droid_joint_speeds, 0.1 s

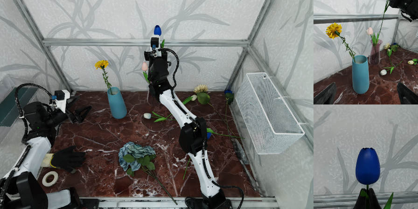R joints 30 135 137 31 30 -18, 601 -65 485, 89 -8 45, -9 -100 0, 2. L joints 19 73 49 13 58 8, 378 282 299, 76 -64 -10, -65 -76 2, 94. Camera -115 -63 885, 64 0 -77, 0 -100 0

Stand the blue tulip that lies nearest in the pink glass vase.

[0.00, 0.21, 0.27, 0.03, -0.03, -0.02, 1.00, 0.00, 0.00, 0.00, 0.00, 0.00, 0.00, 0.00]
